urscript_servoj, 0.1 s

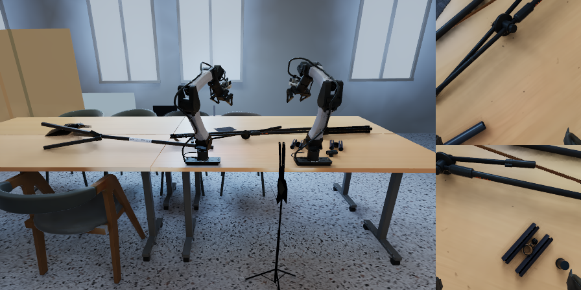R joints 10 67 88 -76 -6 -9, 252 -246 317, 55 20 -81, 36 -93 1, 92. L joints -26 60 80 -72 7 9, 214 186 308, 51 -37 -78, -59 -81 -1, 92. Camera -1335 174 594, 94 3 -34, 3 -100 -1
servoj([0.1680, 1.1646, 1.5292, -1.3301, -0.0970, -0.1603]) # right
rq_move(0) # right
servoj([-0.4529, 1.0519, 1.3993, -1.2580, 0.1154, 0.1529]) # left
rq_move(0) # left

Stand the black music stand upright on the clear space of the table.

servoj([0.2656, 1.1146, 1.4863, -1.2952, -0.0897, -0.1274]) # right
servoj([-0.5982, 1.0093, 1.3501, -1.1912, 0.1059, 0.1125]) # left
